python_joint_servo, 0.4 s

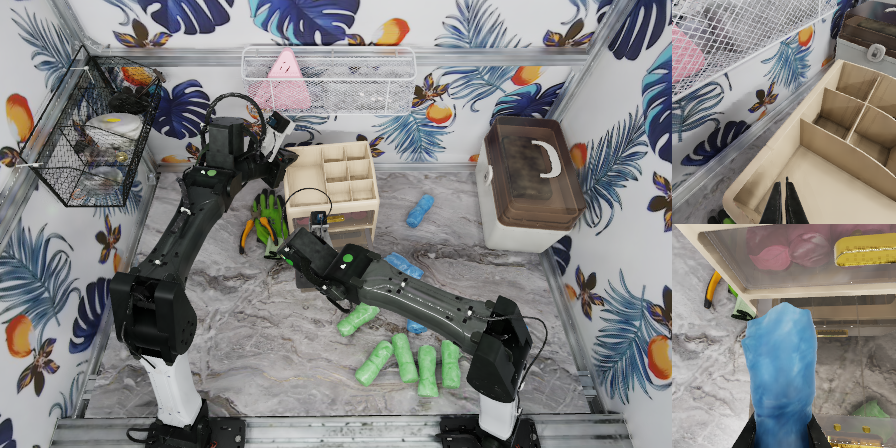R joints 57 110 99 -49 23 45, 316 60 189, 58 18 -80, 14 -98 -13, 27. L joints -12 111 105 -23 31 19, 530 113 295, 63 -64 -44, -73 -68 -4, 5. Camera -86 26 944, 56 -1 -83, -1 -100 1
right.servo_j([0.994, 1.913, 1.733, -0.852, 0.406, 0.782])
right.gripper.move(0.027)
left.servo_j([-0.203, 1.933, 1.834, -0.405, 0.537, 0.327])
left.gripper.move(0.005)

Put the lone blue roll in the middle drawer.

right.servo_j([0.940, 1.991, 1.861, -0.866, 0.354, 0.776])
right.gripper.move(0.022)
left.servo_j([-0.202, 1.949, 1.824, -0.468, 0.530, 0.320])
